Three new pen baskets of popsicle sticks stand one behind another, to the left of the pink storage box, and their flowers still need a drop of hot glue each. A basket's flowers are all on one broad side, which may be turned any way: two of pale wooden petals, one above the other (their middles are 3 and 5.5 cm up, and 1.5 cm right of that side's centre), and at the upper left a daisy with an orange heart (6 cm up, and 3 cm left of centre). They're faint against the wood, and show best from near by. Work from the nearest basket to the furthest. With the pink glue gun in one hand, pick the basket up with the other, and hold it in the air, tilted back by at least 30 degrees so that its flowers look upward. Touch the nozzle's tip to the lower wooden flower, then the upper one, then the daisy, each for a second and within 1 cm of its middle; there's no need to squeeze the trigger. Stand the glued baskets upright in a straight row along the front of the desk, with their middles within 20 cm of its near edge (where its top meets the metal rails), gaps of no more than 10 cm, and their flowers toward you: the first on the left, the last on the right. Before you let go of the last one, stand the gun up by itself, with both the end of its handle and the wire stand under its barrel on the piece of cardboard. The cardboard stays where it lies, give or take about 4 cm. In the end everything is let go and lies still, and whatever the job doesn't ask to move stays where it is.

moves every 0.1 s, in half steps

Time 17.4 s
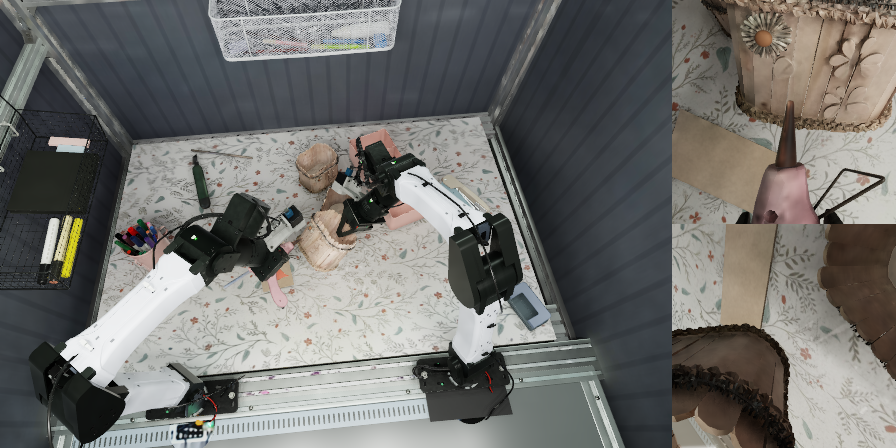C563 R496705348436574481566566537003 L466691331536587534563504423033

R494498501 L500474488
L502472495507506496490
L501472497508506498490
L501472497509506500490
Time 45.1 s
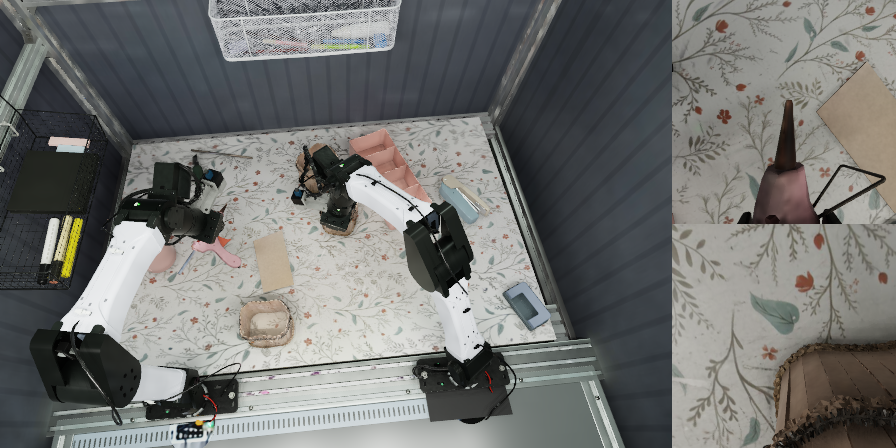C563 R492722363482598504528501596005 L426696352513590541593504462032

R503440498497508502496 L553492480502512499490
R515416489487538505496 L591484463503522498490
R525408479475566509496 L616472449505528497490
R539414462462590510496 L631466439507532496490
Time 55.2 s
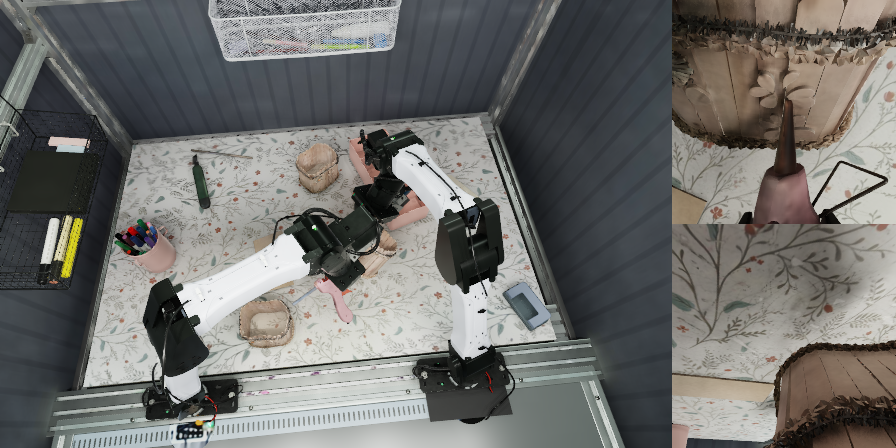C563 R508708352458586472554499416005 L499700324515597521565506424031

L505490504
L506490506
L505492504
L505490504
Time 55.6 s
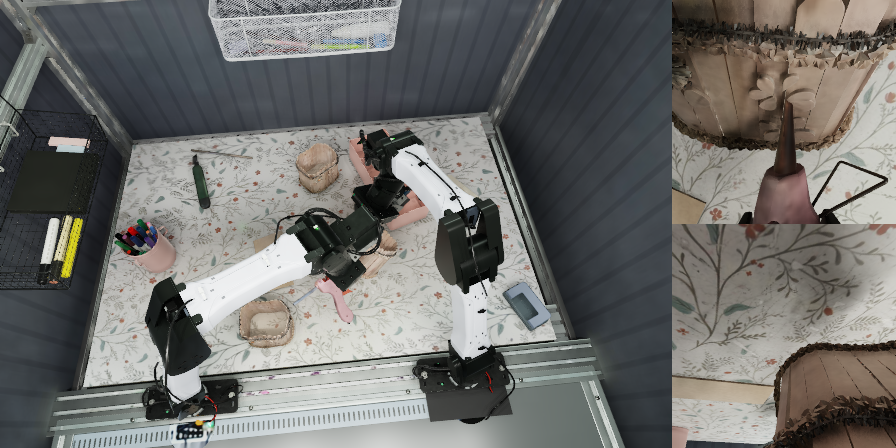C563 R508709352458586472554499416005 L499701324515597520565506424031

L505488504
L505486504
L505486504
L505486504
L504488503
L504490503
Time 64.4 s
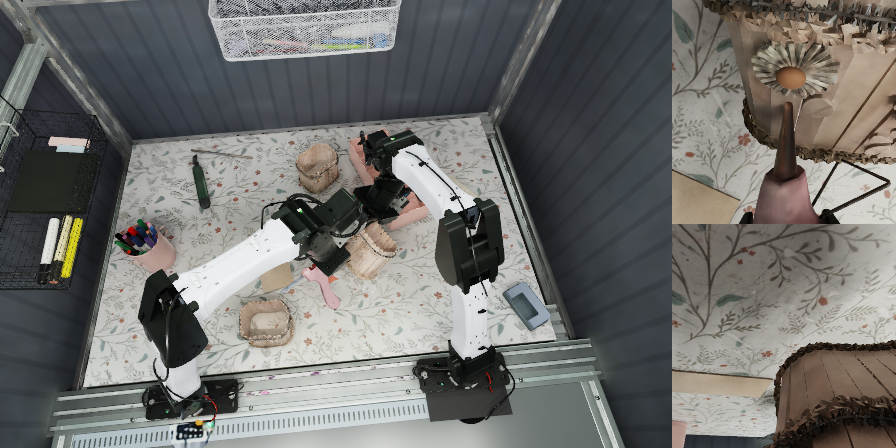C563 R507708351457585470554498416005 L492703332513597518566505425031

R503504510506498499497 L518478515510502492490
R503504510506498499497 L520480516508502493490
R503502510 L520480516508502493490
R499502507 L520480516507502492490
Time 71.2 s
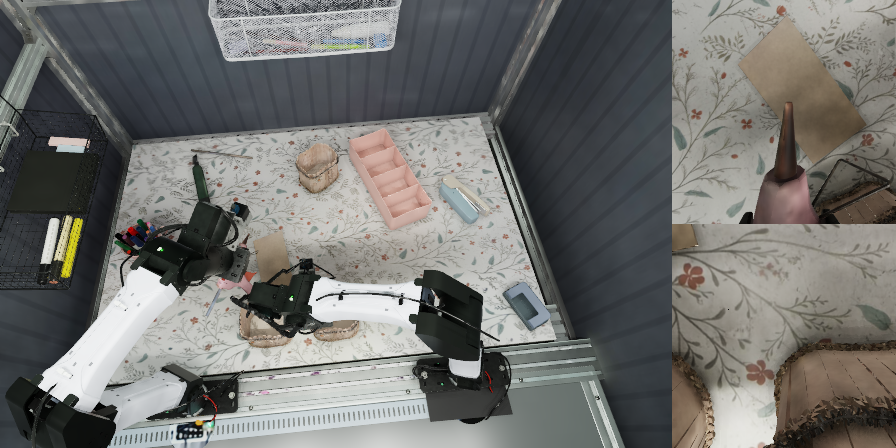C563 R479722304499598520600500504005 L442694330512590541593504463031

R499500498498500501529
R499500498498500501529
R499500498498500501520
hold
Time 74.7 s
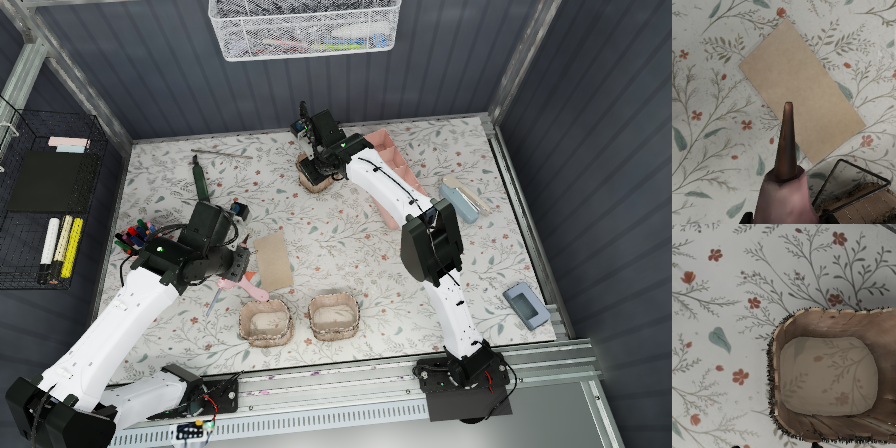C563 R478704395461581544575500566032 L442694330513590541593504463031

R490486510504498507500
R494492506
R497496504
hold
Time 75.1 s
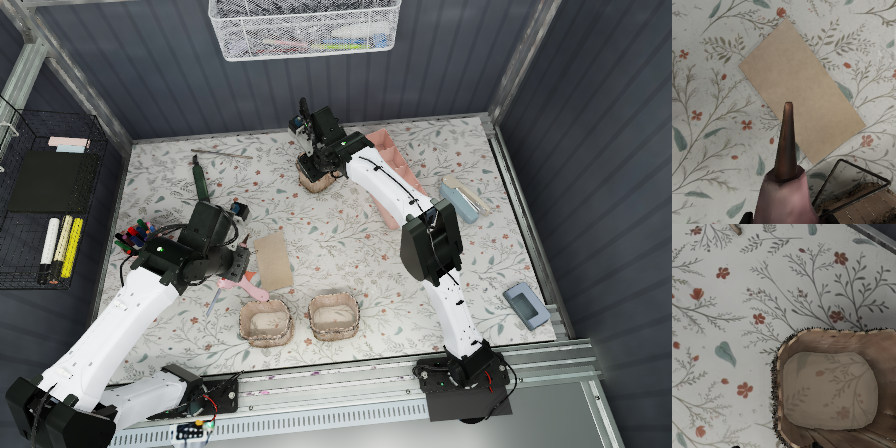C563 R477702397458579545574501567032 L442694330513590541593504463031

R502504499
R503506498
R503504498
R503502498
R503504496
R501502497
R501504497
R501502497
R501502497
R501502497
hold
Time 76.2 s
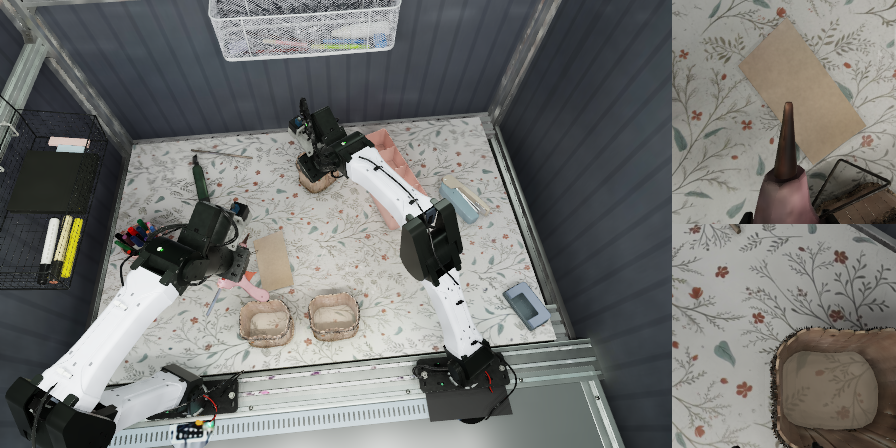C563 R477702397458579545574501567032 L442694330513590541593504463031

R491520509500500500512
R480538522500502500512
R469556535500502500507
R461564545
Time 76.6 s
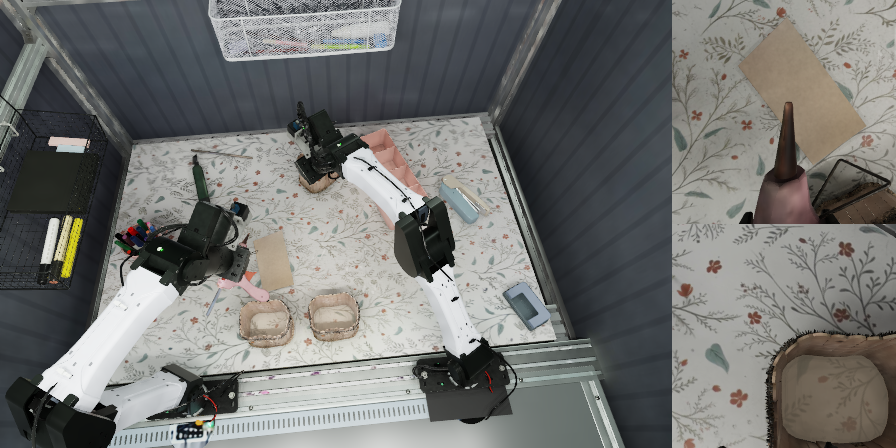C563 R475710400460581543575502567044 L442694330513590541593504463031

R464554543
R469538538506502503500
R474518531508502502500
R477504524509502504500
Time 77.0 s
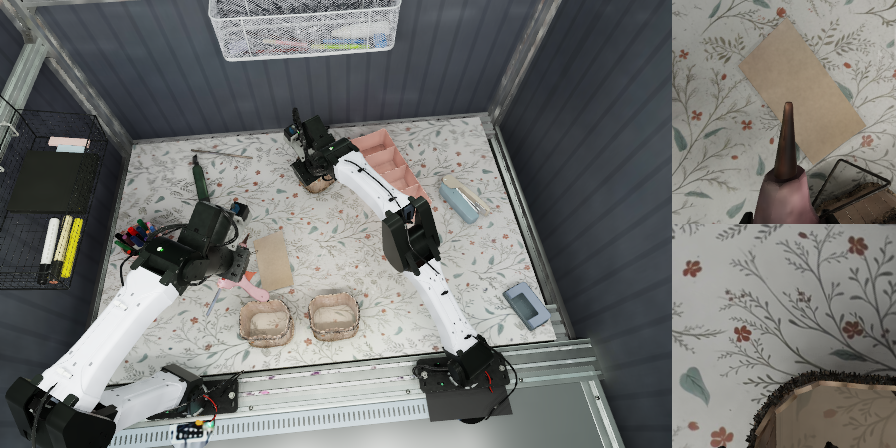C563 R472718404460581543575502566044 L442694330513590541593504463031

R484498516506502503500
R486496508
R488492507
R490492506
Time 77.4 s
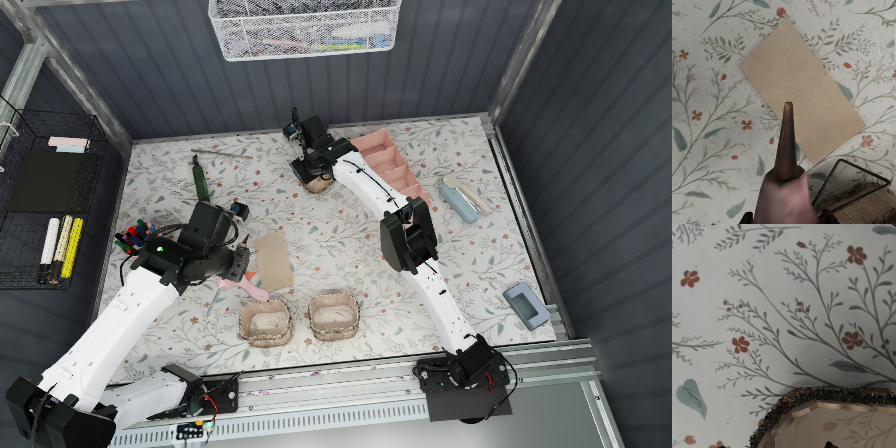C563 R471719406459580544575502566044 L442694330513590541593504463031

R492494502
R492494502
R492496502
R492496502
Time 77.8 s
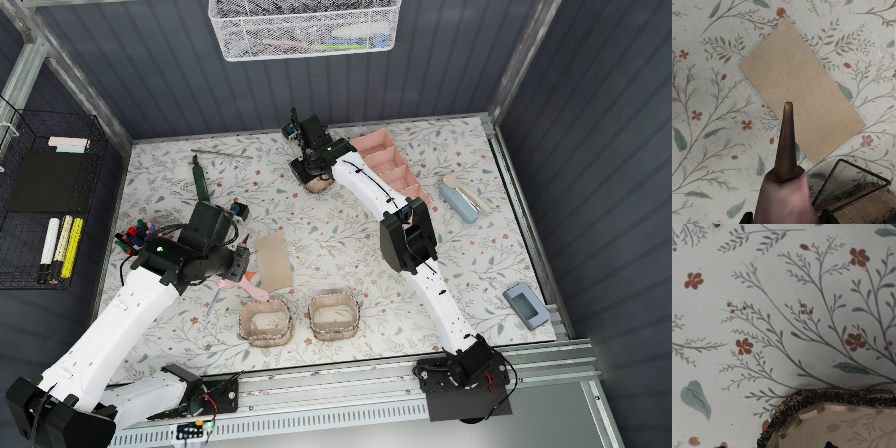C563 R470719406459580544575502566044 L442694330513590541593504463031

R495496503
R499498503
hold
hold
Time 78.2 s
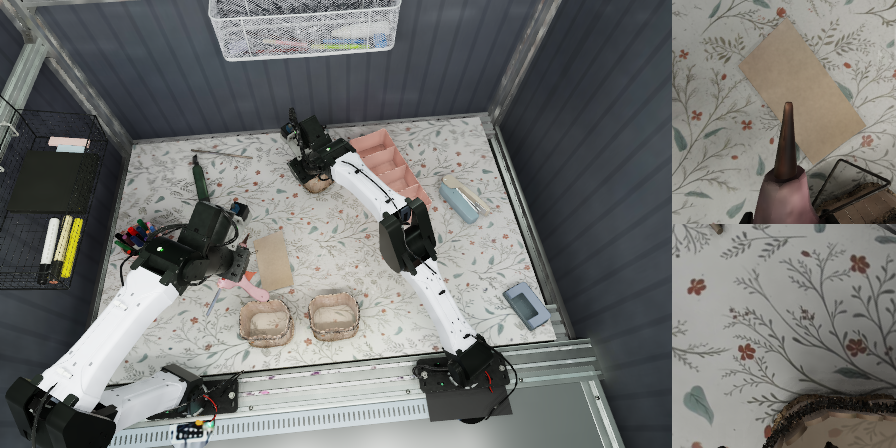C563 R469718406459579545575502566044 L442694330513590541593504463031

hold
hold
hold
R502502499499500498460
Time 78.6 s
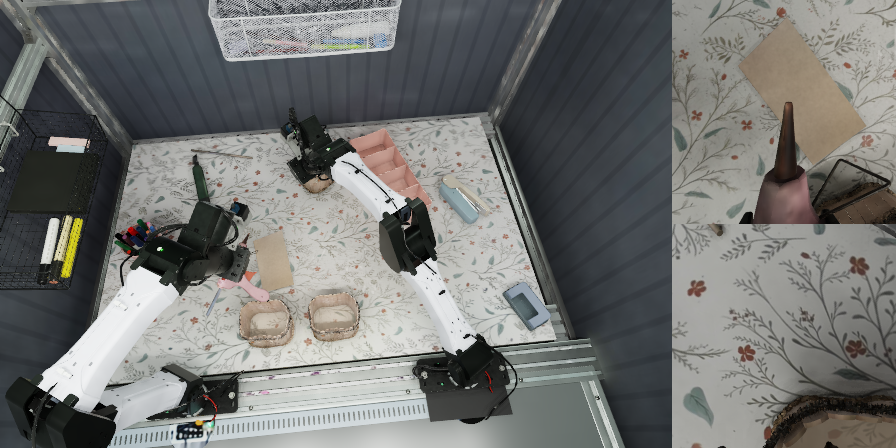C563 R469718406458579545575502566044 L442694330513590541593504463031

R503502501499500498460
R503502501499500498477
R503506496497500499493
R503506496497500499494
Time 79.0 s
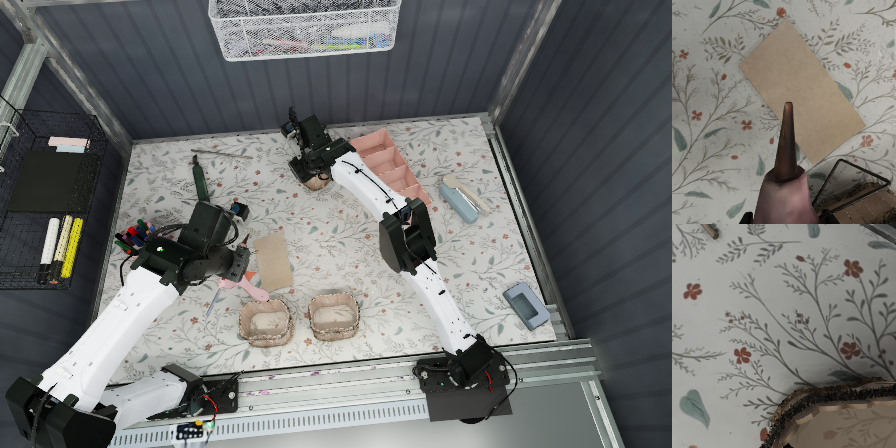C563 R469717407459578547576501565008 L442694330513590541593504463031

R503506496497500499494
R506482490496502500494 L518496508505516504490
R510456485494504501494 L539490517509530511490
R533444456475524505494 L573482532519554522490
R551434435461544513494 L596474545527570528490
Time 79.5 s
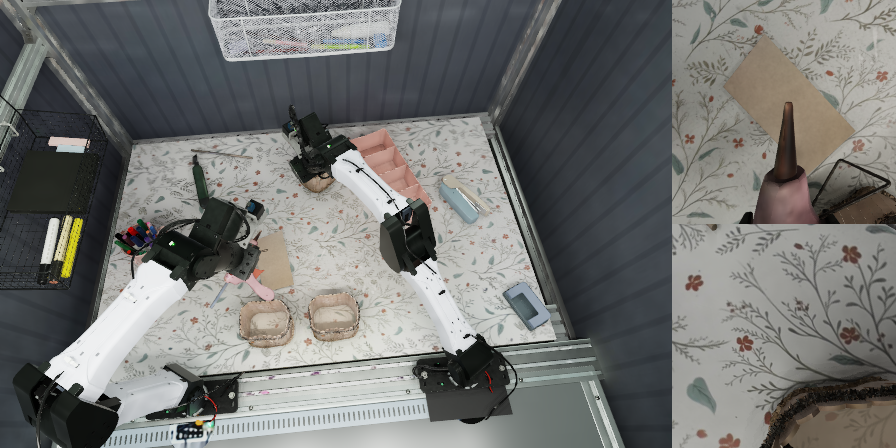C563 R471716405461581544577503563008 L448693332514590542588508453031

R569434411449566515494 L608470554536580535490
R583426394441580517494 L614466560541584541490
R585430390440588515494 L612470552546586545490
R585436393443594513494 L606474542548588549490
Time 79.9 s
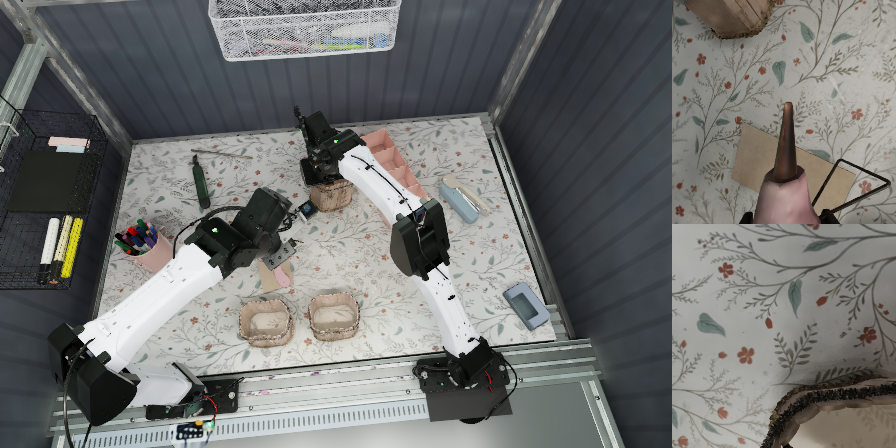C563 R481711390470591530594522526007 L469689340520584550553534422031

R585448390445596508494 L591486520552586551490
R590456390447600504494 L582494507554584552490
R590464390450602500494 L569504492554582552490
R593470391452604497494 L557520479554578552490
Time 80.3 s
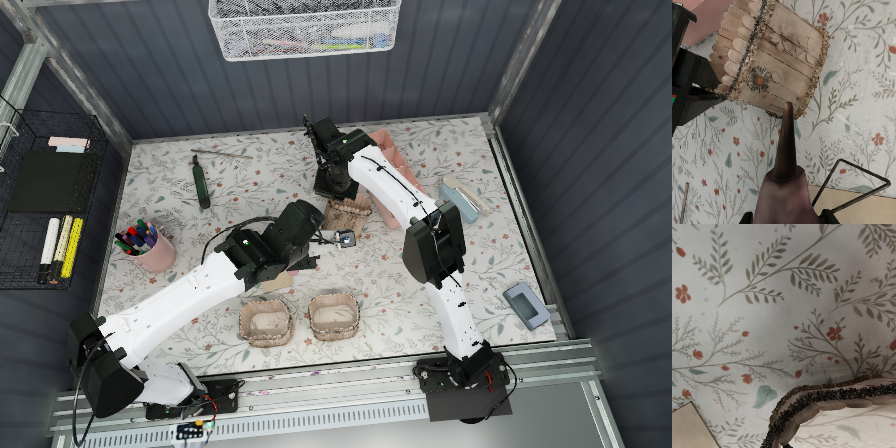C563 R492709374481597514594522474007 L484689338526576559506560420031

R591474396457602492494 L541528475549566551490
R588480398462600489494 L533516477547558543490
R578480410470590487494 L525496488542542529490
R569480418474580487494 L518486495536532519490
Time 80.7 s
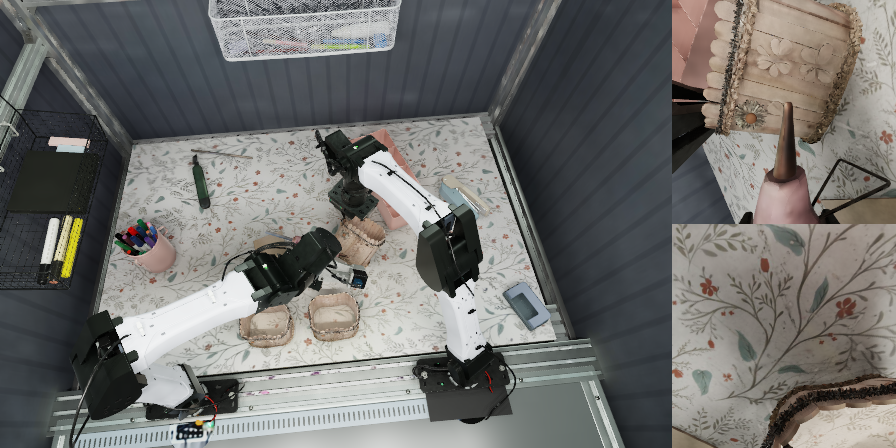C563 R503711361490600500573507432007 L490696333529572563469569435031

R555476439482562487494 L506482499526518510490
R548476450487550489494 L498482501519510505490
R536474466493532492494 L494482501513504502490
R530472472497520495494 L491486500509502500490
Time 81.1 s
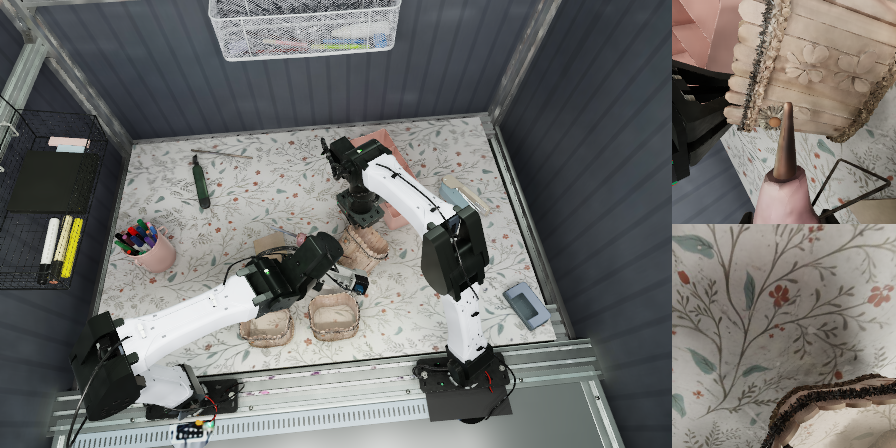C563 R507712356494600495556499417007 L491695334530569566463572442031

R523470480500510496494 L490488499506500499490
R522470481501506497494 L492490498
R522470481 L493492499
R522470483 L496496500
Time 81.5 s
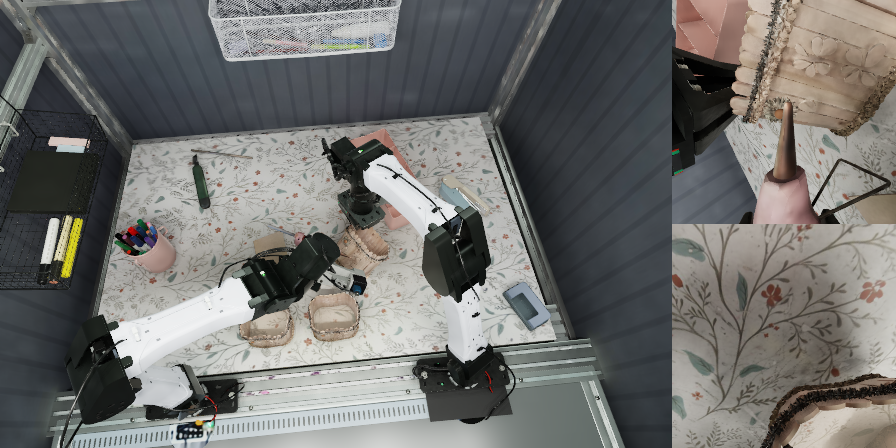C563 R508710355494600495553499416007 L490693334531567568464574443031

R519474485
R513484490
R509498495
R503506498
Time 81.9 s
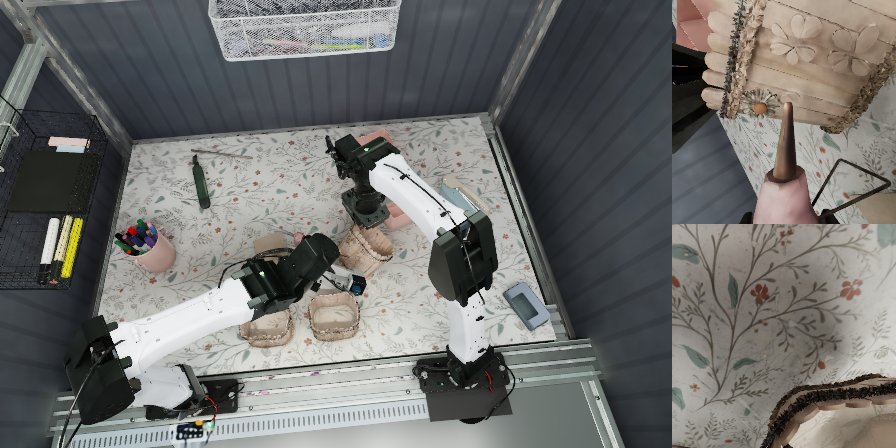C563 R510707353494600495553499415007 L490693334531567568464574444031

R500506500
R499506503
R499506503
R498506501
R498506501
R498506501
R499504503
R497504504
R499504503
R499504503
R499504503
R498504501
R498504501
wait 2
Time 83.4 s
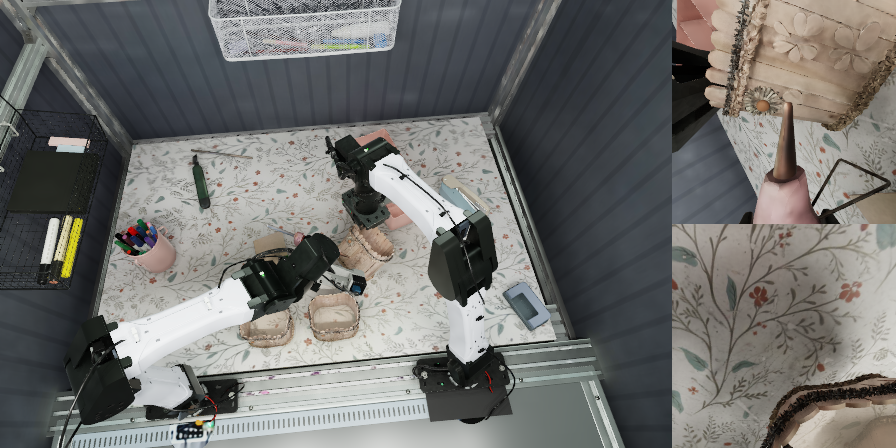C563 R510707353495600495553499415007 L490693334531567568464574444031

hold
hold
hold
L488498502506488503490
L476496506515474506490
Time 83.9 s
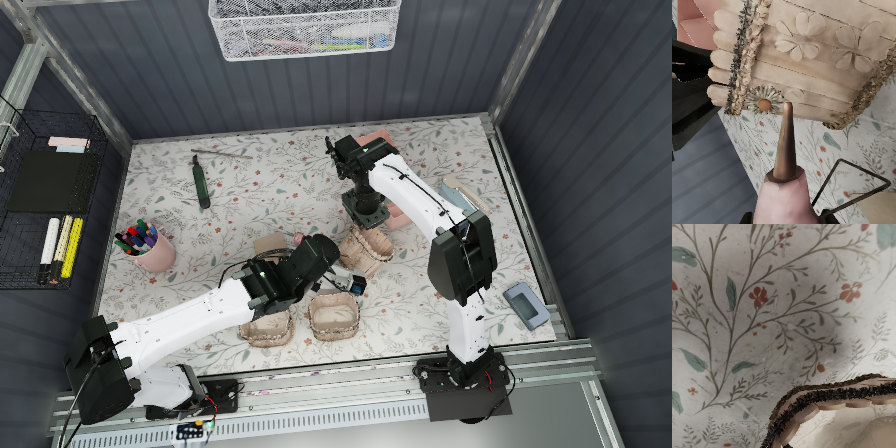C563 R510708354495600495553499415007 L490693334530566568464574444031

L470500500519466510490
L469504494522464511490
L471510489521464513490
L472520486520462516490
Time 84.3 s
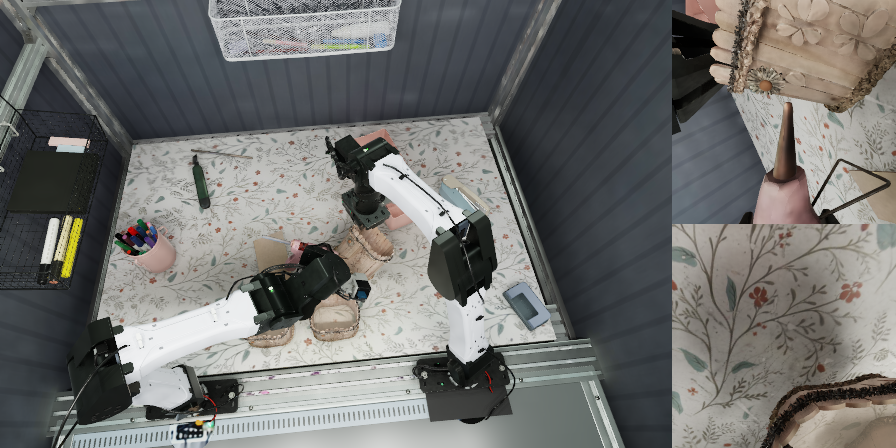C563 R510708354495600495553499415007 L489692331520560578468579447031

L476528486520464519490
L479536487519466522490
L485534490516470521490
L490528494517474518490
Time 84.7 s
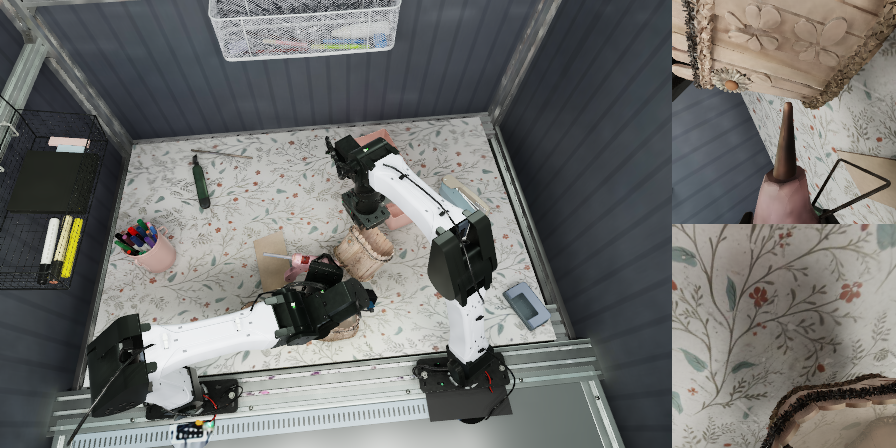C563 R510708354495600495553499415007 L489697327505554584469581450031

L498520501515480515490
L506512506513484511490
L507508512509488509490
L506508515508490507490
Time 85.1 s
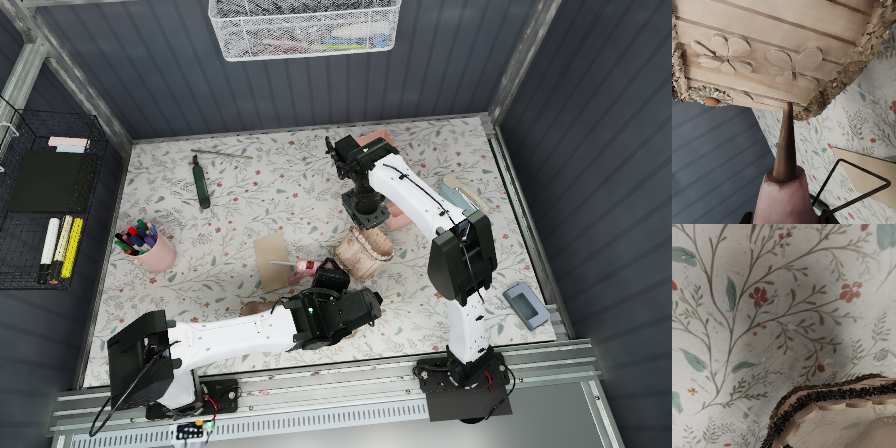C563 R510708354495600495553499415007 L490700326500551586469582452031

L504510516507492508490
L507510517505494509490
L508508518506494506490
L508504518506494506490
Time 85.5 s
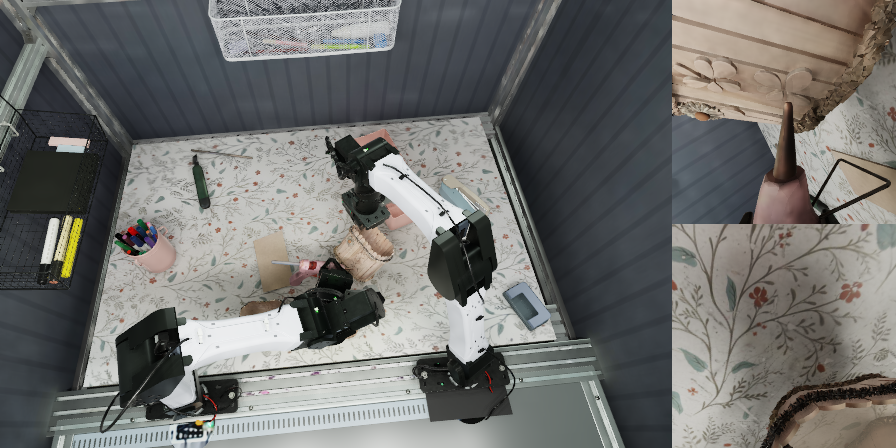C563 R510708354495600495553499415007 L492702327499551586468582452031

L505504518506494506490
L504504516506494506490
L503504514506494506490
L502504515504494507490
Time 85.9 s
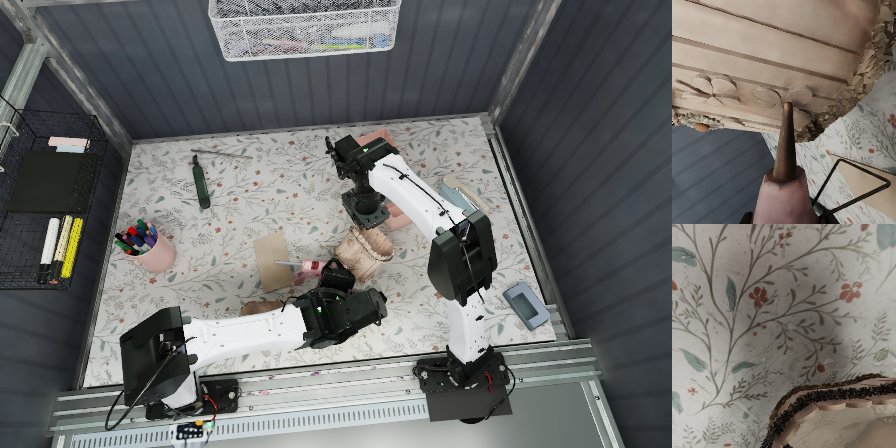C563 R510708354495600495553499415007 L493703327499550586468582452031

L500502516504494507490
L499502514506494506490
L496502514504494507490
L496502514504494507490
L496504514505494509490
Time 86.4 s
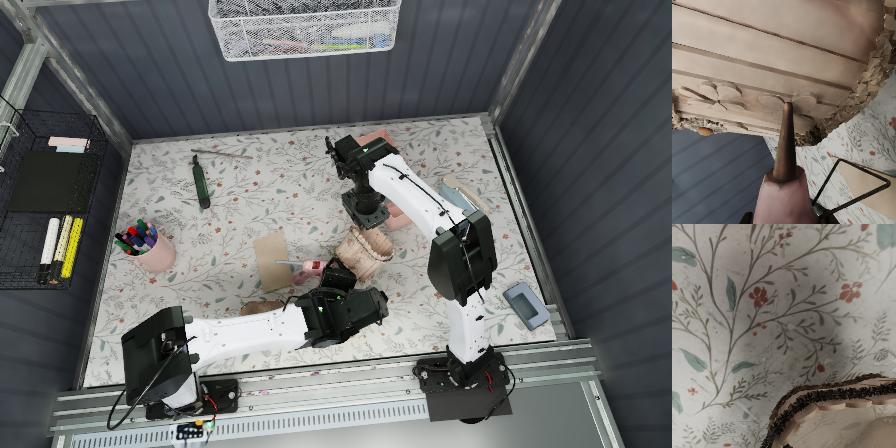C563 R510708354495600495553499415007 L493703328499550586468582452030

L496502514504494507490
L492504511504496507490
L490500508503496505490
L491500505
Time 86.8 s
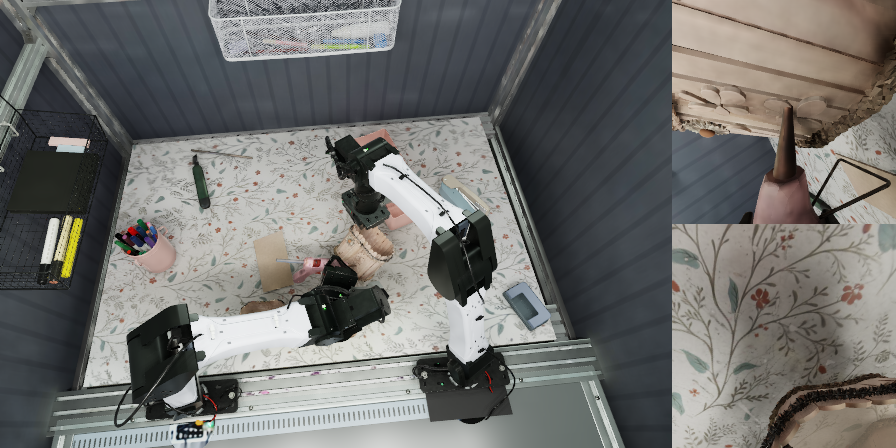C563 R510708354495600496553499415007 L493703329496549587468582453030

L495502503
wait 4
L501504502
L501504502
L501504502
L501504502
L501504502
hold
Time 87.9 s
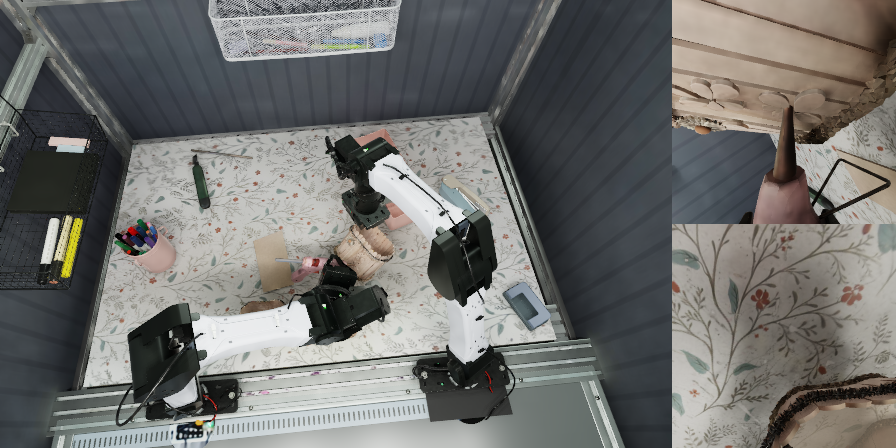C563 R510708354495600496553499415007 L492703330495548588467582453030

hold
hold
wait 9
L486494492497500504490
L473488485496502509490
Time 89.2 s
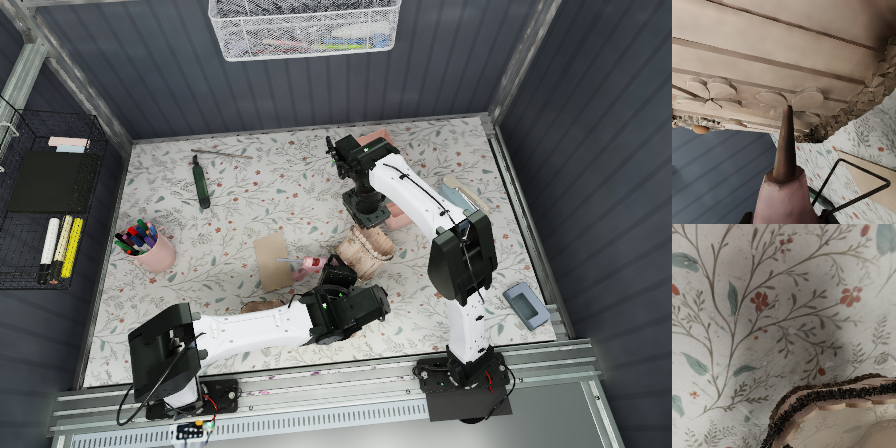C563 R511708354496600496552499415007 L493703330495548588467582453030

L482472489497502506490
L492454493497502504490
L508442502500502496490
R501500506 L521436509503500489490
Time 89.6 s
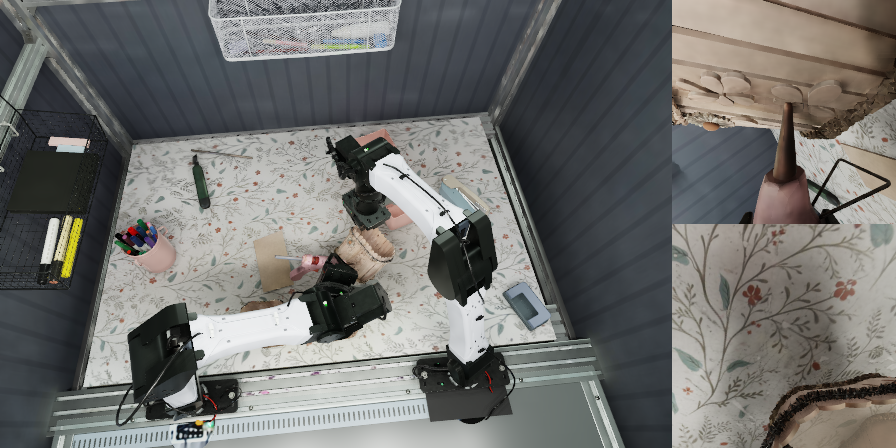C563 R510708353495600493552497415007 L492701330494549587464580452030

R500500509 L519456510502500492490
R500500509 L511482508
R499500507 L505500504
R499500507 L504508503
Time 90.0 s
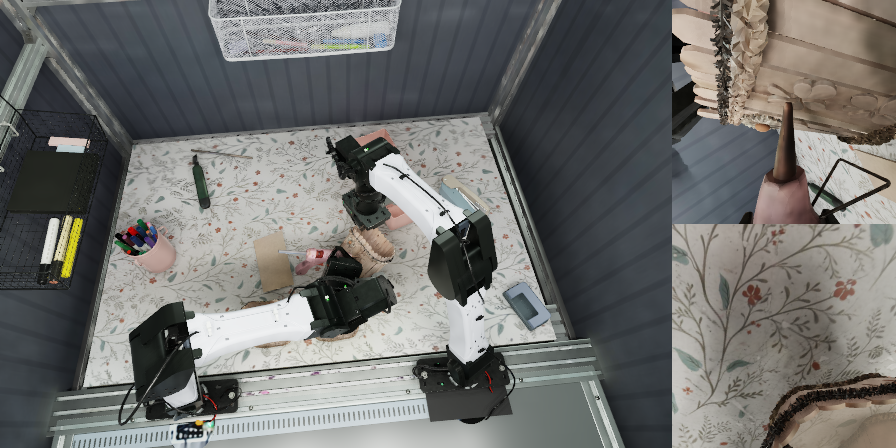C563 R510708353495600493552497415007 L495696332496548588468583454030

R499500507 L506506503
R501500506 L506500503
L508498502
L508498502
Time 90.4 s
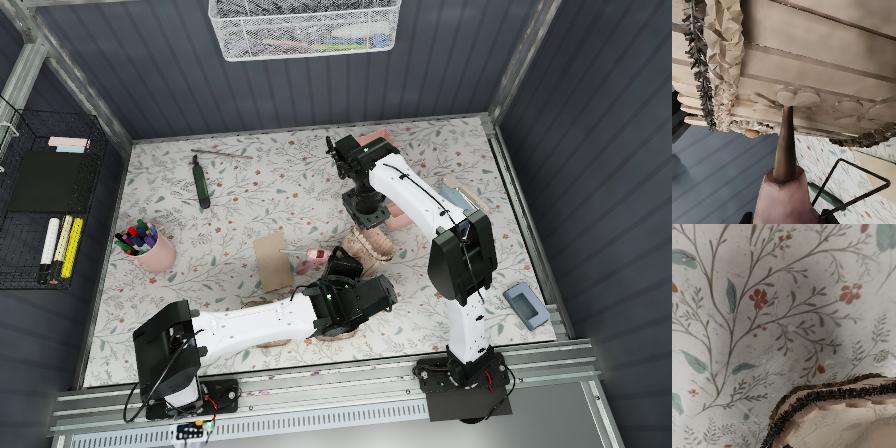C563 R510708354495600495552499415007 L495698332495548588467582453030

L507498501
L507496501
L506496499
L506496499
L506496499
L506496499
L506496499
L504496500
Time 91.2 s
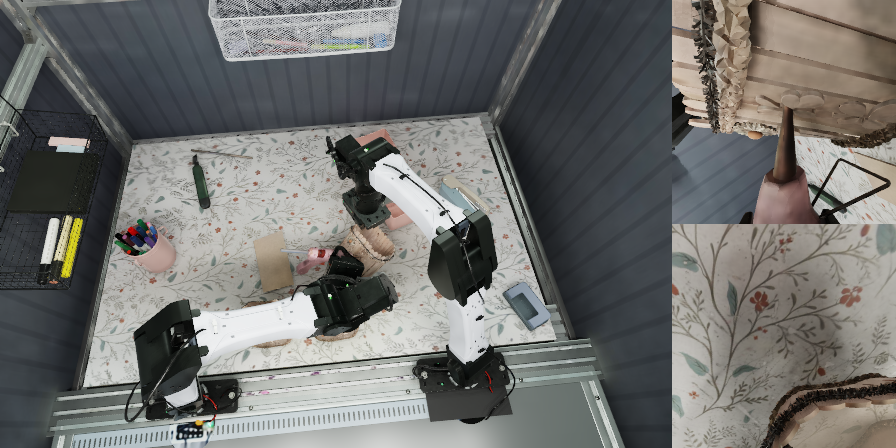C563 R511708354496600496553499415007 L496698332495548587467582453030

hold
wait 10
L499494494499502503490
L497488490499504503490
L487480501499506503490
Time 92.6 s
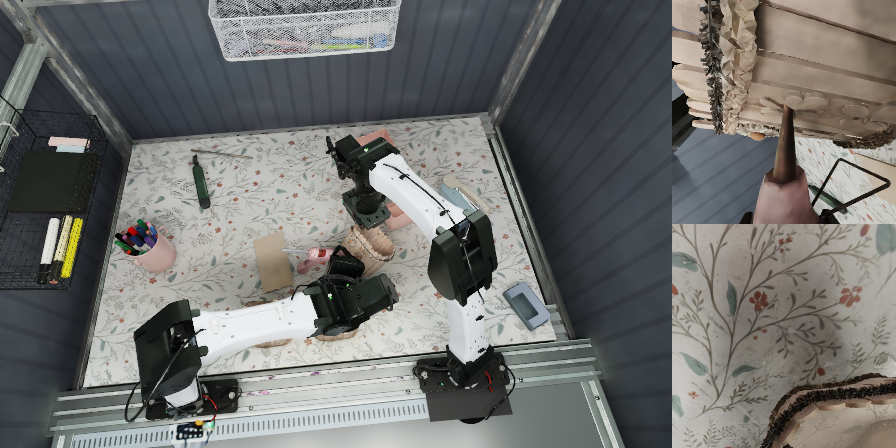C563 R511708354496600496553499415007 L496698332496548587467582453030

L477472513500506500490
L465468527499504498490
L449470540501498497490
L452480538
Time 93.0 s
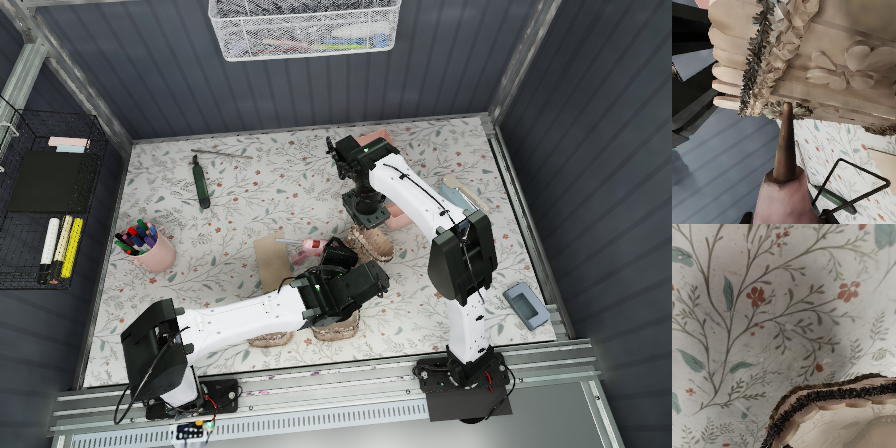C563 R510708353495600494553498415007 L493694336497549587466582453030

L465492528502498499490
L485504515
L496508509500500500490
L497508506
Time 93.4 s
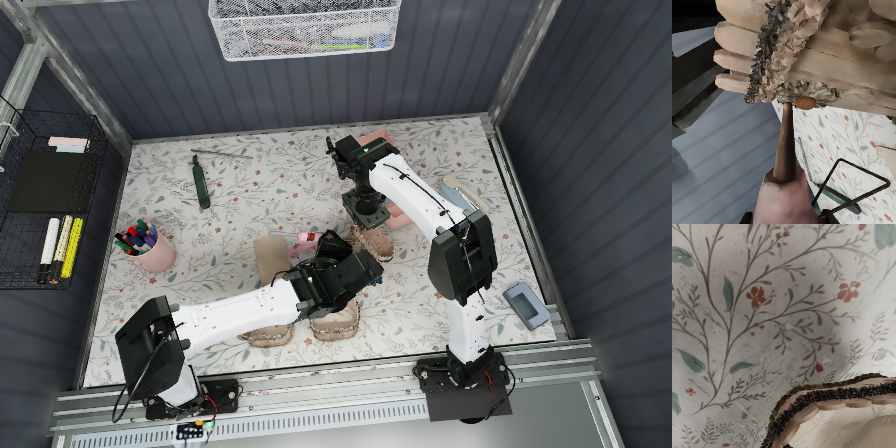C563 R510708353495600494553498415007 L491694341496548588467582453030

L497510506
L498512505
L499516507
L501516506
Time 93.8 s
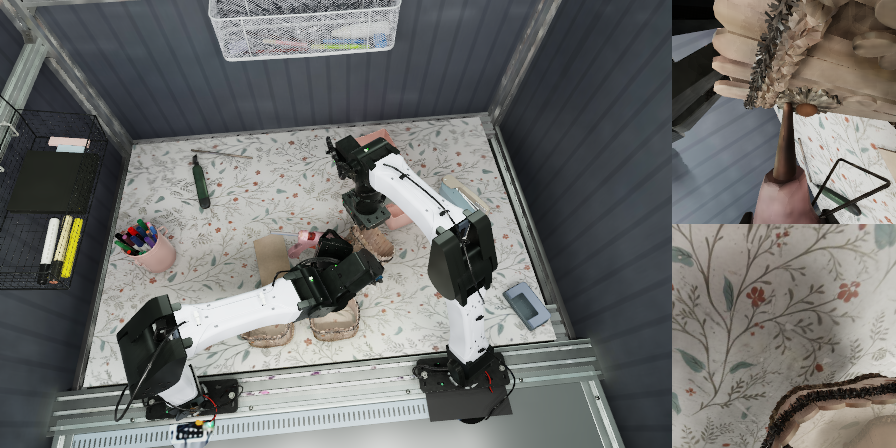C563 R510708353495600494553498415007 L491695341496548588467582453030

L499514507
L498510505
L497508504
L497508504
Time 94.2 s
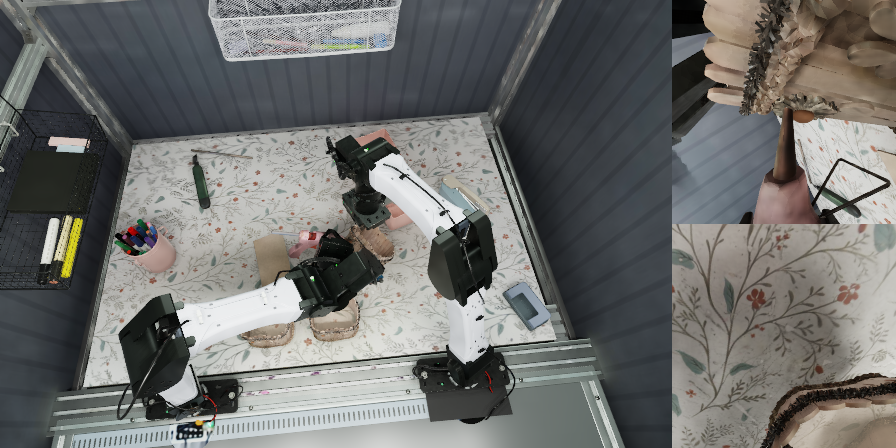C563 R511708353495600495553498415007 L491695342496548588467582453030

L497508504
L497508504
L497508502
L497506502
L497506499
L497506499
L497506499
L497506499
L499506498
L499506498
L497506499
L497506499
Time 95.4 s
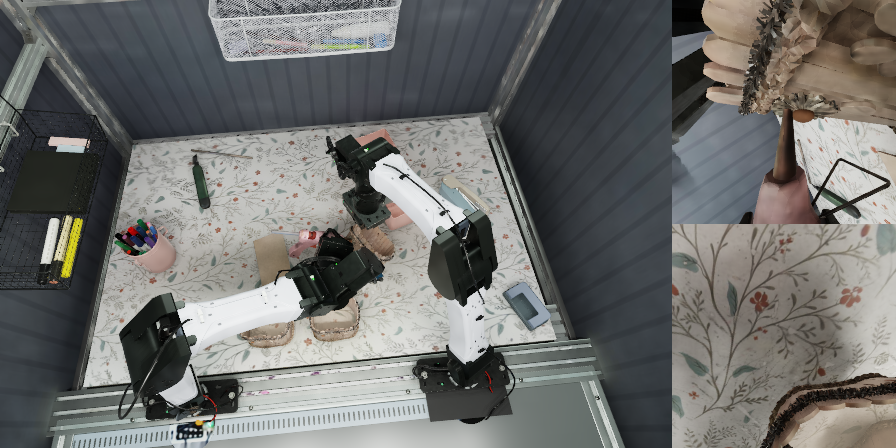C563 R511708354496600496552499415007 L491695342496548588468582453030

L497504499
L497504499
L499504498
L499504498
L499502498
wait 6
L481486486496498497490
L462472473493498495490
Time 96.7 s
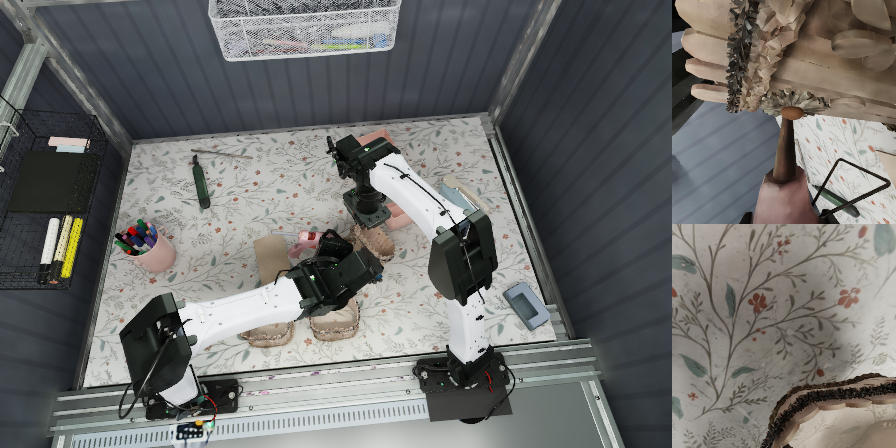C563 R511708354496600495552498415007 L490697341495549587466581452030

L447466470477484471490
L441454473465470446490
R498500505 L444446481457452428490
R498500505 L449448483453440421490
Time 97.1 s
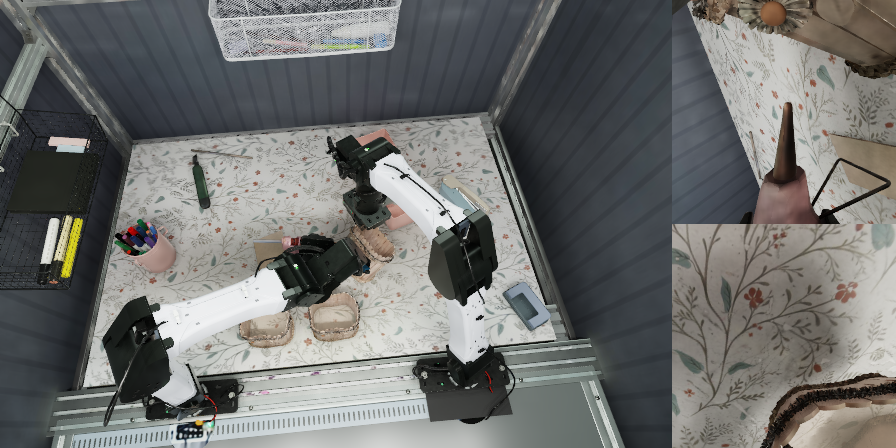C563 R511708353495600494552497415007 L482695339493565575488574434030

R498500505 L454456475450430423490
R499500507 L455466468447424426490
R498500505 L455470465446418432490
R498500505 L457478464444414437490
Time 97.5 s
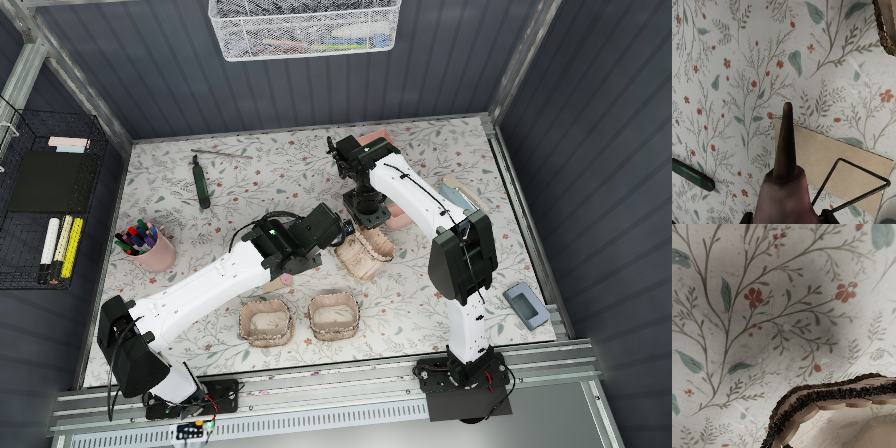C563 R511708353495600494552497415007 L475691339494582558532556424030

R508486486506494494494 L460488465445410446490
R518472467509490491494 L463492463443408452490
R533448431515482485494 L466492464445406455490
R545430408519474480494 L468492463447404459490
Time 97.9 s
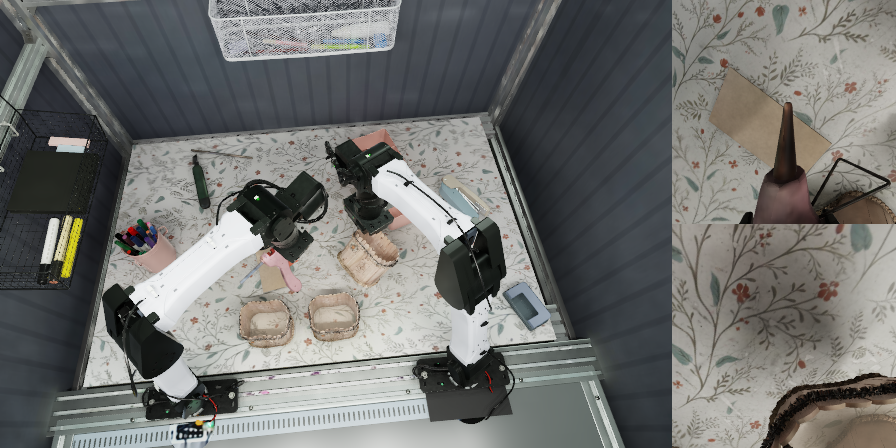C563 R512703347498600499556500417007 L468691338495596528578521441030

R556420391521466477494 L470494466447402463490
R564422384523460471494 L475496468447400466490
R565444379526448465494 L480500472447398467490
R564464377532438459494 L481504474448398472490
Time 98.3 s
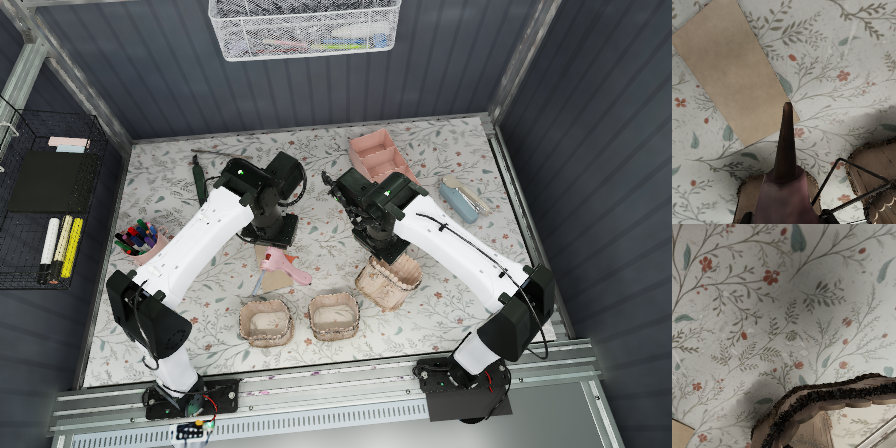C563 R518690330504599512571506430007 L463692337501600506597500478030

R545512397538428458494 L485506477447398475490
R526550424547424460494 L491508480447398475490
R502590458549428466494 L493512483446398477490
R480608484553434475494 L497516486444400478490
